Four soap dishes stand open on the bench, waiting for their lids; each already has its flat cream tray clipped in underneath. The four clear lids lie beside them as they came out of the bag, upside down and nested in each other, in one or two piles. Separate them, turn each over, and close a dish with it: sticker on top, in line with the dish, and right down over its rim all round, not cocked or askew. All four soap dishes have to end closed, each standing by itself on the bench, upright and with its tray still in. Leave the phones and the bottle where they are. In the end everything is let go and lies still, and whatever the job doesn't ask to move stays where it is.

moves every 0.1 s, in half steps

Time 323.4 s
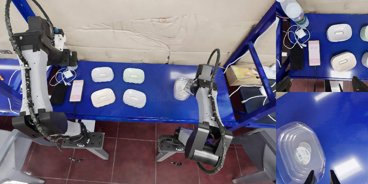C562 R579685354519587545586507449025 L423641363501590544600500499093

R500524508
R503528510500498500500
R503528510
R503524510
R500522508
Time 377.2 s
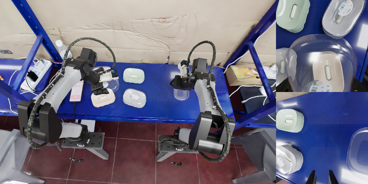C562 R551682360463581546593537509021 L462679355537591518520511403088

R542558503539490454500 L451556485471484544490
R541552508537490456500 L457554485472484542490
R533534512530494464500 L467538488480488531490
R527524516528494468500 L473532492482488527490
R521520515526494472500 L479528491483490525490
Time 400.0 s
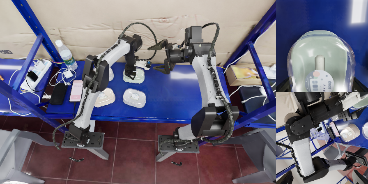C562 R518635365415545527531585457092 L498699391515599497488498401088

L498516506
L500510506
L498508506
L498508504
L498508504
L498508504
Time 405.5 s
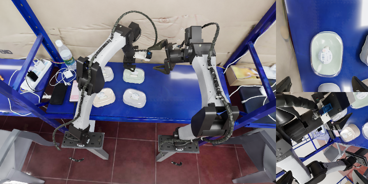C562 R518635365415545527531585457092 L499679392522597509488512401092

done
